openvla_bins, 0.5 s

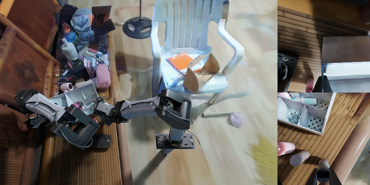R -167 127 836, -34 11 93, 72 -61 33, 19. L -410 141 762, -2 45 89, -42 -81 40, 3. Camera 856, 0 -50 -87

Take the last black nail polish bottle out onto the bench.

131 132 135 127 130 126 34 128 128 128 128 128 128 0
